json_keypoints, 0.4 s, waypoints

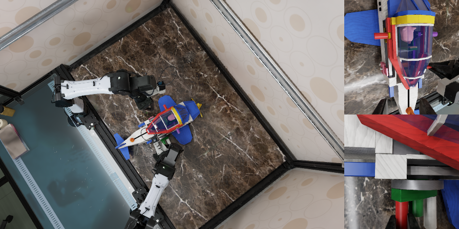R 237 -108 80, 13 48 -87, 99 -12 8, 12. L 303 74 241, 11 -44 -89, -16 -89 42, 34. Camera 262 -157 1346, 9 12 -99, 81 -59 0
{"right": {"points": [220.9, -165.8, 184.2, 220.9, -105.8, 79.0, 252.9, -109.9, 81.7]}, "left": {"points": [289.9, 126.1, 348.3, 298.4, 49.5, 252.4, 306.9, 97.9, 229.8]}}

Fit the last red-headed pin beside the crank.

{"right": {"points": [220.6, -168.1, 183.4, 213.9, -109.3, 76.6, 258.5, -115.2, 80.1]}, "left": {"points": [290.5, 126.2, 348.3, 298.3, 49.6, 252.4, 307.0, 97.7, 229.8]}}
